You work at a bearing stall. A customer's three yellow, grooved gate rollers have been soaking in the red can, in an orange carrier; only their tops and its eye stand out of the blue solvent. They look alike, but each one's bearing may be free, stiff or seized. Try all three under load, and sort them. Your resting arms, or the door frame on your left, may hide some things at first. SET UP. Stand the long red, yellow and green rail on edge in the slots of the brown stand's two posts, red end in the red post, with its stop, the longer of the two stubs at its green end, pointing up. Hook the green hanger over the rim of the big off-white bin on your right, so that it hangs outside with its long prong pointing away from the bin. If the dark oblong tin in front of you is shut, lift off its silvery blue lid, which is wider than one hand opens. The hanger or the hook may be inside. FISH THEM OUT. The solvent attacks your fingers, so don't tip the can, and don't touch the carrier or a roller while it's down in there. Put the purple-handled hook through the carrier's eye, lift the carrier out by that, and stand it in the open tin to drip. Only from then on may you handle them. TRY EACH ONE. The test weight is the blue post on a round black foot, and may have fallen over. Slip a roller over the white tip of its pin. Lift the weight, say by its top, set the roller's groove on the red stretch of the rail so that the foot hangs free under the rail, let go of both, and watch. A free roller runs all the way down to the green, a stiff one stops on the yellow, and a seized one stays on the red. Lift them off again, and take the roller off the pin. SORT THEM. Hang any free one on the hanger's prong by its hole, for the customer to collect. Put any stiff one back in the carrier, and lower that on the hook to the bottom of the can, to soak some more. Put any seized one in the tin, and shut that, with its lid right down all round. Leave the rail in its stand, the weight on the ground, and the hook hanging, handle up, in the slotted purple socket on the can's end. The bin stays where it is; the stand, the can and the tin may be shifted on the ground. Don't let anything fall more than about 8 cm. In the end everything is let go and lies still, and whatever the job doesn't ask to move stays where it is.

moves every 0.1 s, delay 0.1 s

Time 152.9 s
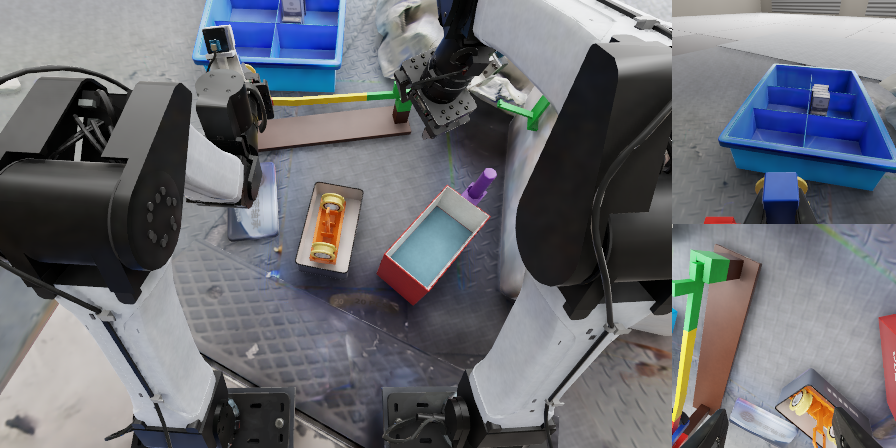C567 R531619345489597523548526416066 L459614366483515597599500517016

L503511495495502501490
L503509496496501501490
L502506498497501500490
L501505499
L501504499
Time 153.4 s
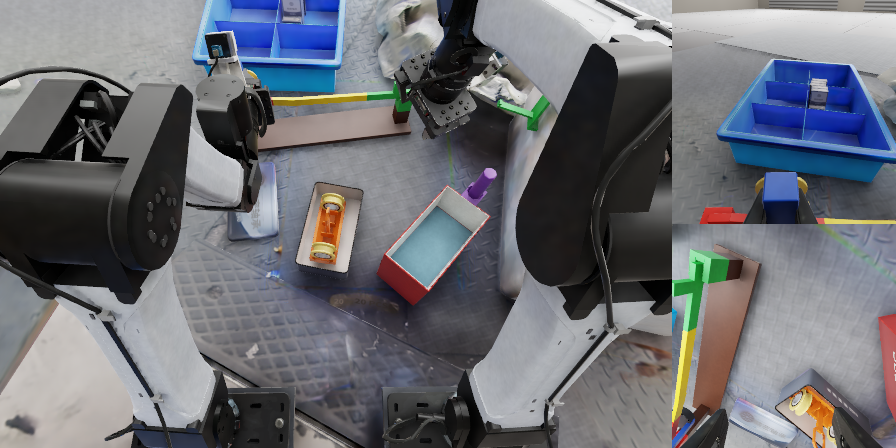C567 R531619345489597523548526416066 L460616365485518597599501515016

L501503499
hold
hold
hold
L500498500
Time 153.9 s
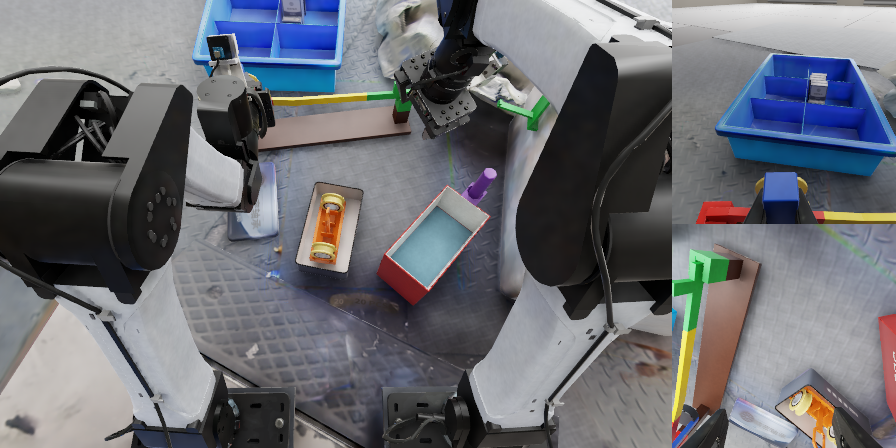C567 R531619345489597523548526416066 L460617365485520597599501515016

L500498500
L500498500
L500498501
L500498501
L500498501
L500498501
L500501500500500500490
L500504500499500500490
L501506500
L501509500498500500490
L500512500
L500512500497500500490
L501512500
L501512500
L500512500
L500512500
L500512500
L501512500
L500511500
L500509500
L500504500
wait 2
